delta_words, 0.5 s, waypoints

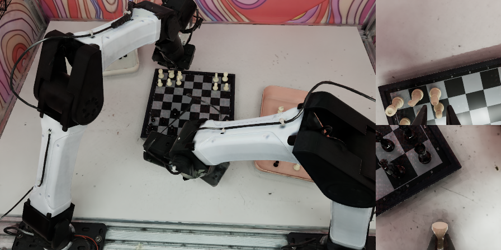R 47 682 317, 25 87 42, 81 5 -59, 8. L -33 631 596, 13 93 34, 94 -1 -33, 18. Camera 708, -1 85 53, 100 1 0

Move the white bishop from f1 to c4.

R right 2 down 6 near 2 tipnear 1 cw 3 tipright 2 close 7 L down 2 tipaway 0 close 1
